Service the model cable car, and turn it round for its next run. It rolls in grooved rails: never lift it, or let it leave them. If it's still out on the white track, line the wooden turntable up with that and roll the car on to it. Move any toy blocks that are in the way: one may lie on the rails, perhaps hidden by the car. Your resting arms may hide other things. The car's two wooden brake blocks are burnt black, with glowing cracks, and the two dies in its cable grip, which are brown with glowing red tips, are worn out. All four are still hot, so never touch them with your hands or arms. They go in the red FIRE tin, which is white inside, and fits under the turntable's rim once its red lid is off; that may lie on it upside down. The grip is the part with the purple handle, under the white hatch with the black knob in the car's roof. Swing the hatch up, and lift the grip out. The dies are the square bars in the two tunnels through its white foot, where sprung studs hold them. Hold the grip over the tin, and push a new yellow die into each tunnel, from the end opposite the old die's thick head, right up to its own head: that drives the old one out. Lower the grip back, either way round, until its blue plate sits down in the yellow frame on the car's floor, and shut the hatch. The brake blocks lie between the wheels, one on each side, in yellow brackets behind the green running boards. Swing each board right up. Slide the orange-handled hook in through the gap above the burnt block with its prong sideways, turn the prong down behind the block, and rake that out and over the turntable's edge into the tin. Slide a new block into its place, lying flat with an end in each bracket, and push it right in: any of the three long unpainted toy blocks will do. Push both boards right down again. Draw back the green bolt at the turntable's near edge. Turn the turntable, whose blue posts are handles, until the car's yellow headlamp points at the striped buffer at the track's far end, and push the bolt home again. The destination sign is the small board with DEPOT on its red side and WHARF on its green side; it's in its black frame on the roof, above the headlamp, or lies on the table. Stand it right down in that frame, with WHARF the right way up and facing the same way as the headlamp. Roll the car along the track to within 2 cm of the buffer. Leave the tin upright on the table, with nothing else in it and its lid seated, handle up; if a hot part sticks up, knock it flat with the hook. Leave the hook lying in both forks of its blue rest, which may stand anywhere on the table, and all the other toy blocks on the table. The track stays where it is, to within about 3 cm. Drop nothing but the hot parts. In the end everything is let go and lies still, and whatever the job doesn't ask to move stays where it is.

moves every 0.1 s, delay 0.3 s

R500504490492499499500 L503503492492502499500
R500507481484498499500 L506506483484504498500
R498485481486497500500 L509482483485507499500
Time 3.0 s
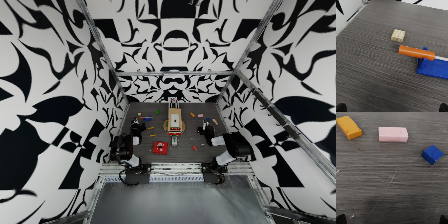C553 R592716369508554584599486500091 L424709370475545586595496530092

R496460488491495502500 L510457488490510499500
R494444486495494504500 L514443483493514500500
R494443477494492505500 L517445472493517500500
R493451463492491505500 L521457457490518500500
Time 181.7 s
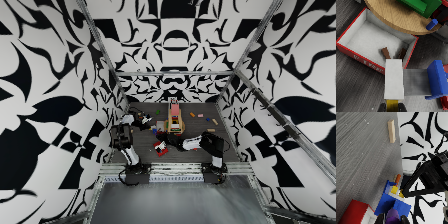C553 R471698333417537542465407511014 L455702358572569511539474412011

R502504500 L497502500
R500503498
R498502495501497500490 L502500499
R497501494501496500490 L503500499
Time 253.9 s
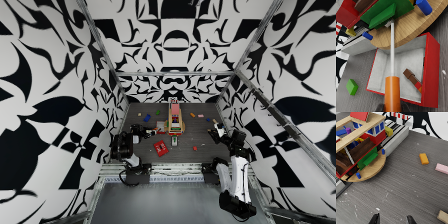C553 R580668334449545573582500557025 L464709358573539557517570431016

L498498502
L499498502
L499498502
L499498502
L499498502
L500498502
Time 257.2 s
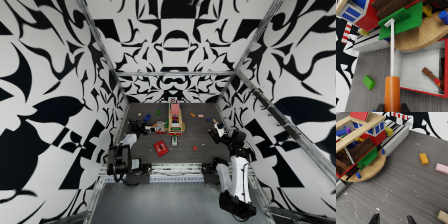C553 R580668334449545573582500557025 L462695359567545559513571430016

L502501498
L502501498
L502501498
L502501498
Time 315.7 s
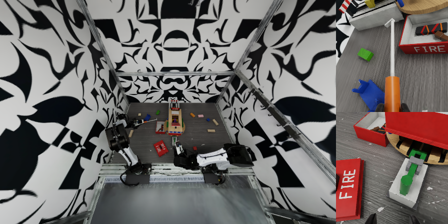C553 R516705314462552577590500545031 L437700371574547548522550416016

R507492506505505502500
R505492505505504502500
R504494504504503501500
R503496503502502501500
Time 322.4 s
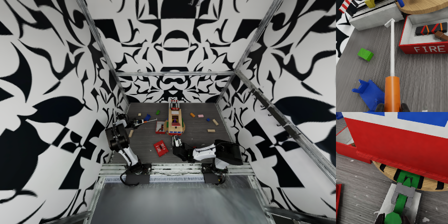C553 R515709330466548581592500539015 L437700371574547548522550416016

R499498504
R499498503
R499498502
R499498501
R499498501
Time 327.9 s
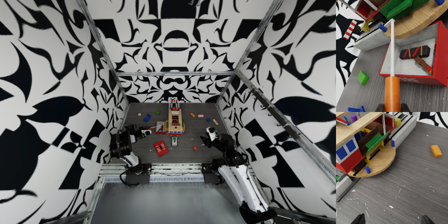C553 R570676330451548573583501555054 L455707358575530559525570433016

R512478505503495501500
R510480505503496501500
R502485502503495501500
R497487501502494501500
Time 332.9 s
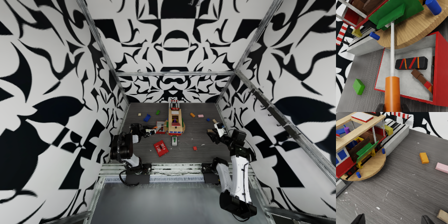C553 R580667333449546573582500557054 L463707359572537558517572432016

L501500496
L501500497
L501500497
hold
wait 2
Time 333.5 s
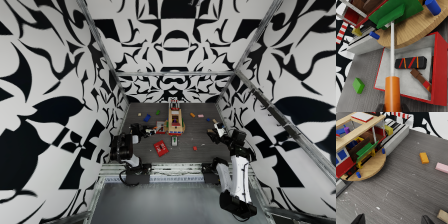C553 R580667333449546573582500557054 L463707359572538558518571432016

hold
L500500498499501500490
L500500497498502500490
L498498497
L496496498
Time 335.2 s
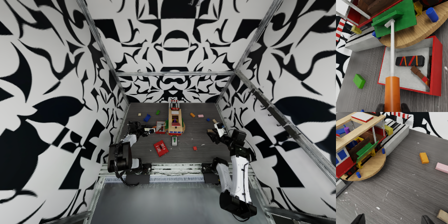C553 R580667333449546573582500557054 L461699357569545556515567427016

L503494504502502502490
L502495504502502502490
L502495504502502502490
L502495504502502502490
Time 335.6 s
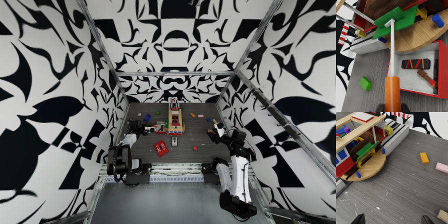C553 R580667333449546573582500557054 L462696357569546556513569429016

L502496504502501502490
L502498503
hold
hold
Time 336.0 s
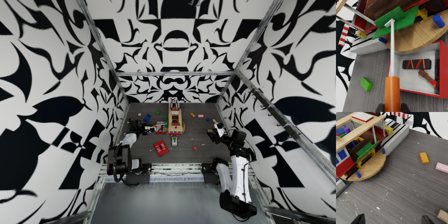C553 R580667333449546573582500557054 L462695358569546556512570429016

hold
hold
hold
L493500499501502499490
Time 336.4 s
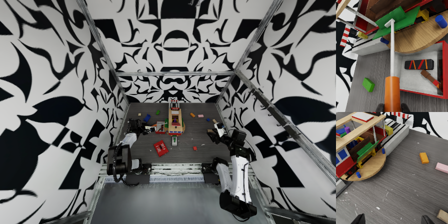C553 R580667333449546573582500557054 L463694358569546556511570430016

L486498498501505497490
L475496504504503496490
L467494510506500496490
L473504510507499495490
L480513509507499494490
L492527503503500493490
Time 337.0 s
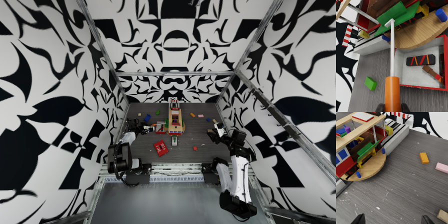C553 R580667333449546573582500557054 L458694359570544556510572431016

L498538496499499492490
L506531493496498493490
L511520495497497494490
L516505495498499496490
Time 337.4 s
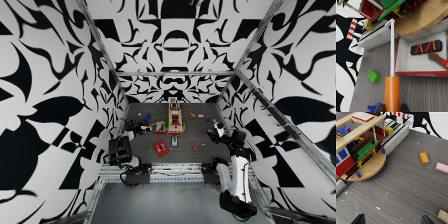C553 R580667333449546573582500557054 L454700362571540558513574434016

L519503494497499497490
L512499494496498498490
L506494495496497498490
L499487498498496499490
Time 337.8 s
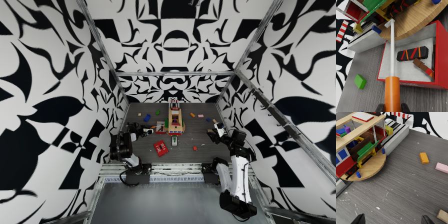C553 R580667333449546573582500557054 L459706360574538556515571431016

L497485498497496499490
L496487499497496499490
L496486501497496499490
L495487503498496499490
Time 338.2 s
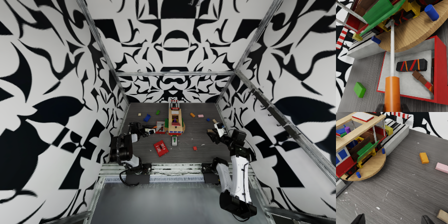C553 R580667333449546573582500557054 L463704359575537555515571431016

L495486504500497499490
L496487504501497499490
L496489504
L496490504
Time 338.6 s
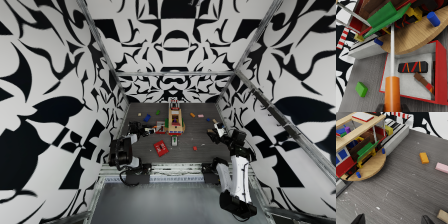C553 R580667333449546573582500557054 L463701358574539555515570430016

L496492504
L496492504
L496492504
L496492503
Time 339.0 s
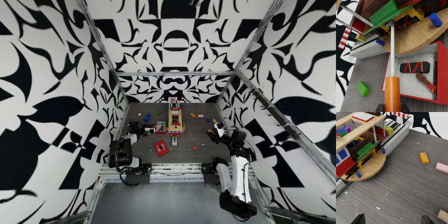C553 R580667333449546573582500557054 L463700358574539555515570430016

L497494502
L498498501
hold
hold
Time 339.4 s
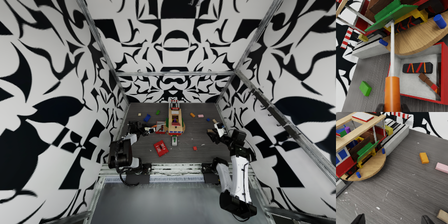C553 R580667333449546573582500557054 L463698359573538556516571431016

hold
hold
hold
hold
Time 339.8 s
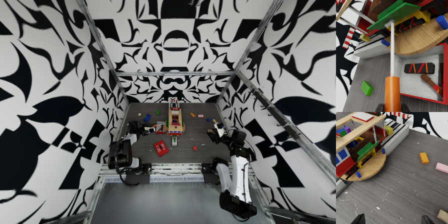C553 R580667333449546573582500557054 L462698359573538557517570431016

hold
L496505503502500500490
L492509506504499501490
L494516506504499501490
L500520502503500501490
L507522497500501501490
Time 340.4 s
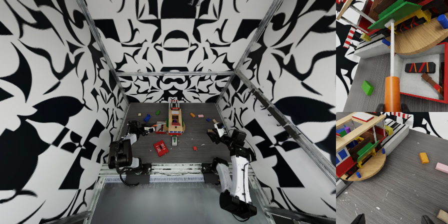C553 R580667333449546573582500557054 L461698360573537557518571432016

L511523493498501500490
L514518492
L515515491497501500490
L511511493
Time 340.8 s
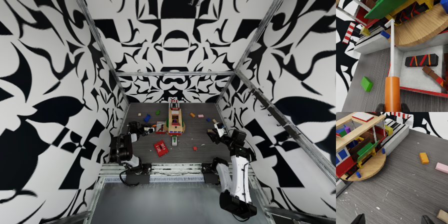C553 R580667333449546573582500557054 L460703361573536559518572433016

L507510495
L504511496497498501490
L503511495497498501490
L502511495497498502490
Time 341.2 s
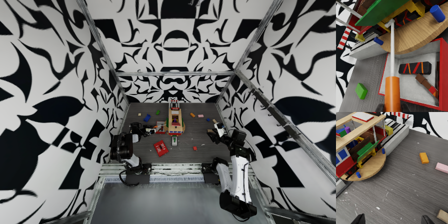C553 R580667333449546573582500557054 L464704360575535556517572433016

L501511495497498502490
L501511495497498502490
L501511494496498501490
L501509495497498501490
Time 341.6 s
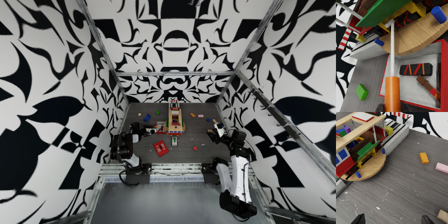C553 R580667333449546573582500557054 L465704360575535557517572433016

L501506498
L500502500
hold
hold
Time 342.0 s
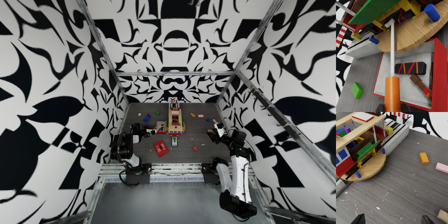C553 R580667333449546573582500557054 L465707359573537557517570431016

hold
hold
L507499503501497500490
L514497507501494500490
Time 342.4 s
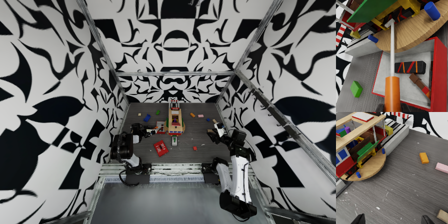C553 R580667333449546573582500557054 L465707359573537557518570431016

L524498503501496500490
L527498500501498500490
L521498500
L514498501501499500490
L505497504
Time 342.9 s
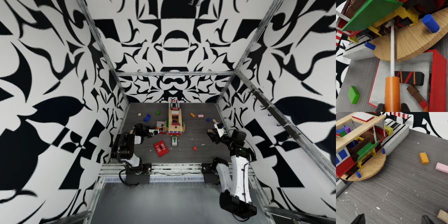C553 R580667333449546573582500557054 L471708358573538557518570431016

L501498504
L499498503
L500497503
L500497502
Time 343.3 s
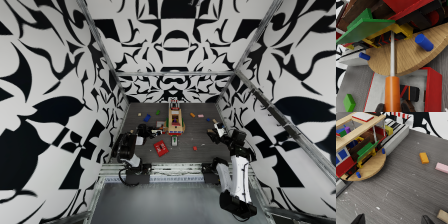C553 R580667333449546573582500557054 L476708357573538557518570431016

L500497502
L500497502
L501498502
L501498501
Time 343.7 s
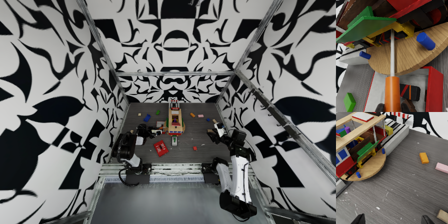C553 R580667333449546573582500557054 L476708358572538558518570431016

hold
hold
hold
L500508491480500496490
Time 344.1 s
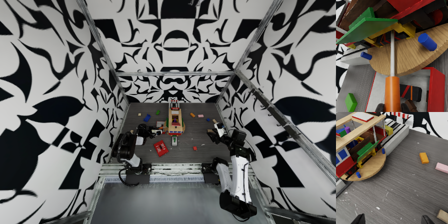C553 R580667333449546573582500557054 L476708358572538558518570431016

L500516481461500492490
L500511482453500489490
L500508481451501489490
L500506480451501489490
L500504479452501488490
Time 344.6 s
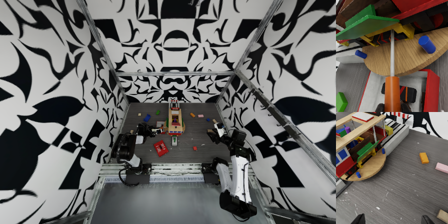C553 R580667333449546573582500557054 L477708358573543552521559422016

L501504478452501487490
L501502477452501486490
L501499478452501486490
L501497478452501486490
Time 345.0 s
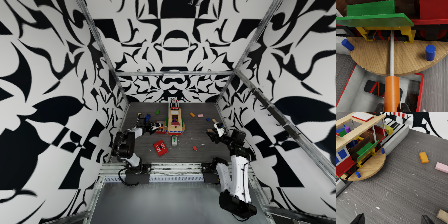C553 R580667333449546573582500557054 L476707359577554534525524406016

L500497487458500488490
L499498496464500489490
L499498495474499492490
L498498491482499494490
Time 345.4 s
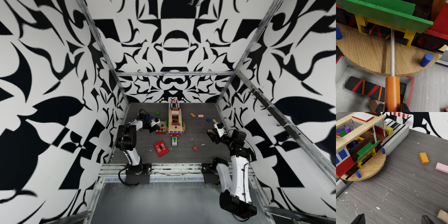C553 R580667333449546573582500557054 L476707360583555513526485405016

L498498485488500496490
L498497487490500497490
L498498489492500497490
L498498490493500497490
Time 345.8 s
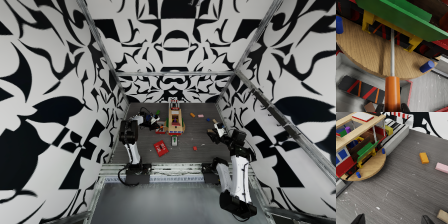C553 R580667333449546573582500557054 L476707362585552504525466409016

L499498492494500497490
L500498494495500498490
L501498496497500498490
L501498497
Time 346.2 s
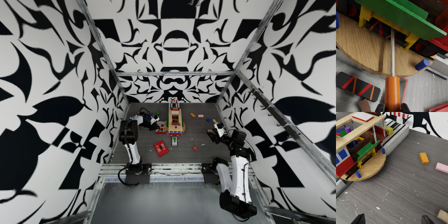C553 R580667333449546573582500557054 L476707360586551502525462411016

L501498499
hold
hold
hold
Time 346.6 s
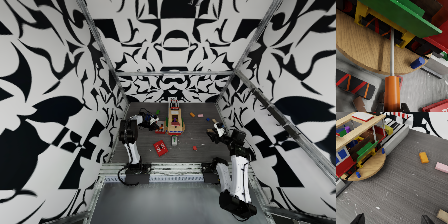C553 R580667333449546573582500557054 L476707359586550500525458413016

hold
hold
hold
hold
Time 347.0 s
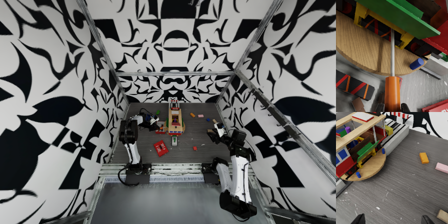C553 R580667333449546573582500557054 L476707359587550500524458413016

L495500498500501501490
L491500496
L487500498
L486500502
L490500503
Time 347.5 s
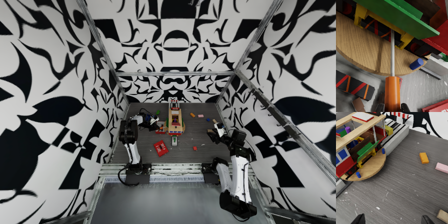C553 R580667333449546573582500557054 L475707359587549500524458412016

L495501501
L499501498
L500501498
L500501499
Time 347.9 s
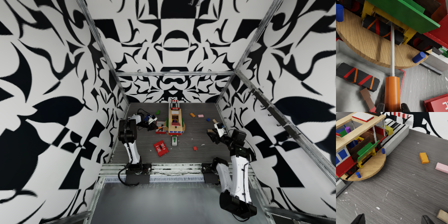C553 R580667333449546573582500557054 L472706360587549501524459412016

hold
hold
L500502499
L500503499
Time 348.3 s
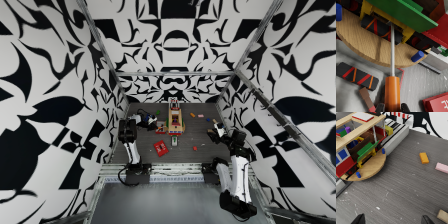C553 R580667333449546573582500557054 L471706359587549500524458412016

L500502499
L500502499
L499502499
hold
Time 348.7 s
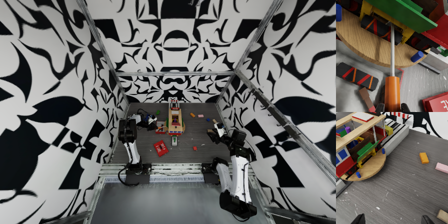C553 R580667333449546573582500557054 L471706359587549500523458412016

hold
hold
hold
hold
L493500497
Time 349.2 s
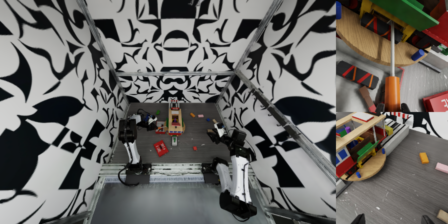C553 R580667333449546573582500557054 L471707359587550500524458412016

L486499494499501500490
L479499495
L475500497
L475500498
L477500497
